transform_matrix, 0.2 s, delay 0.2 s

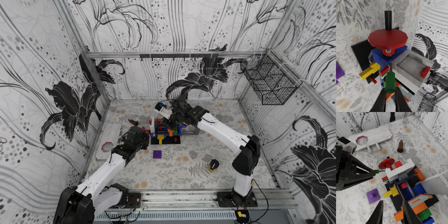R 335 85 255, 31 64 -70, 90 -44 0, 31. L 305 181 159, 73 -28 -62, 66 3 75, 11. Camera -129 58 895, 64 0 -77, -1 -100 -1
right matrix: 0.308 0.898 0.314 0.335 0.629 -0.439 0.641 0.085 0.714 0.000 -0.701 0.255; gripper: 0.031
left matrix: 0.195 0.657 0.728 0.305 0.958 0.031 -0.284 0.181 -0.209 0.753 -0.624 0.159; gripper: 0.011

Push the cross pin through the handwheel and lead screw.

right matrix: 0.308 0.899 0.312 0.335 0.630 -0.439 0.641 0.085 0.713 -0.001 -0.701 0.255
left matrix: 0.186 0.662 0.726 0.308 0.966 0.011 -0.257 0.187 -0.178 0.749 -0.638 0.148; gripper: 0.000
